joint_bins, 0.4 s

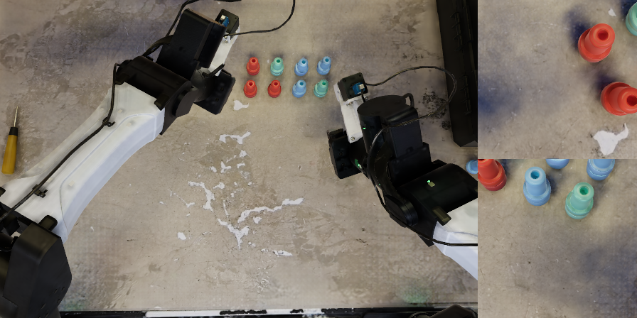R joints 23 82 49 -21 5 3, 337 -174 98, 56 14 -82, 30 -95 4, 40. L joints -31 119 92 -34 1 0, 442 44 81, 41 -26 -88, -52 -86 1, 25. Camera 155 11 752, 21 -1 -98, -2 -100 1

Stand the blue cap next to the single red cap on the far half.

108 80 86 138 132 129 109 124 143 142 135 127 128 40
